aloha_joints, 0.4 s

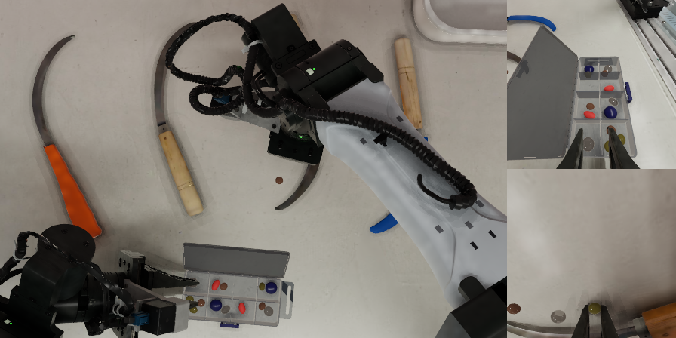R joints 31 132 104 -62 0 -45, 376 -81 15, -2 -1 -100, 97 -24 -1, 10. L joints -30 92 15 27 52 46, 156 63 33, -6 -88 -47, -100 8 -3, 24. Camera 277 0 676, 7 -3 -100, 0 -100 4
[-0.518, 1.602, 0.266, 0.463, 0.913, 0.800, 0.25, 0.540, 2.306, 1.810, -1.080, 0.005, -0.788, 0.10]

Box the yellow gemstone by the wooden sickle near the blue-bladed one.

[-0.523, 1.596, 0.264, 0.448, 0.900, 0.796, 0.25, 0.562, 2.193, 1.764, -1.115, -0.006, -0.657, 0.03]
